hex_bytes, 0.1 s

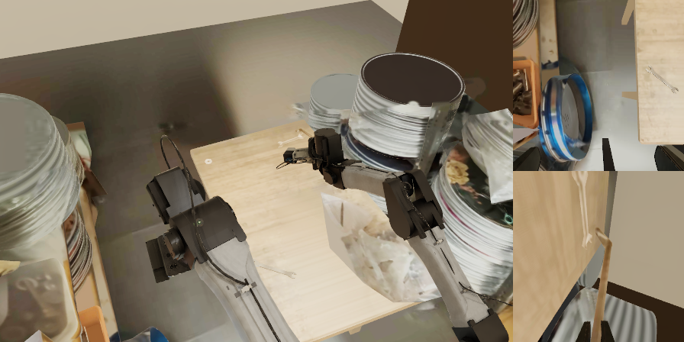R 196 870 994, -5 34 94, -18 -93 33, 10. L -110 631 420, -17 88 45, 93 0 36, 92. Camera 933, 0 71 71, 100 -1 0

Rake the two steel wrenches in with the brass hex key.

8137C87D18098037FEFFF800800800800800800000
